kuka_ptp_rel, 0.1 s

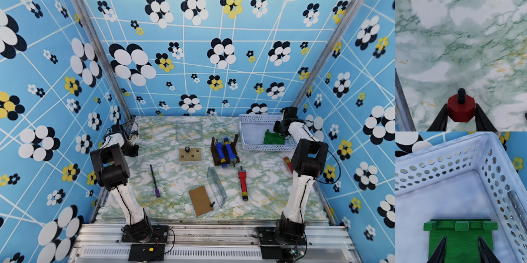R joints -13 133 110 -33 4 7, 568 -443 85, 54 -20 -82, -36 -93 -1, 39. L joints 23 116 83 -44 9 32, 404 452 44, 26 -4 -96, -18 -98 0, 29. Camera -124 65 896, 64 1 -77, 1 -100 0

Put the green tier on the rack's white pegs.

R: PTP_REL {A1 -0.05, A2 0.85, A3 0.16, A4 0.74, A5 -0.05, A6 -0.01}
R: GRIP(38.6)
L: GRIP(0.2)
